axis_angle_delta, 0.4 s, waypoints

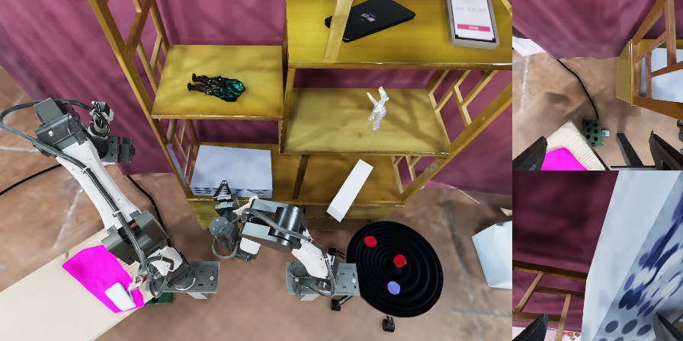R 272 88 77, 100 4 -8, -7 -25 -96, 91. L 275 381 311, 49 -1 -87, -1 -100 0, 92. Camera -163 -16 983, 49 1 -87, 2 -100 -1

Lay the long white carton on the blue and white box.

right position: -2.1 -3.9 3.7; rotation: -0.91 0.42 0.07 10.0; gripper: 9.2
left position: 0.0 0.0 0.0; rotation: 0.54 -0.80 -0.26 0.1
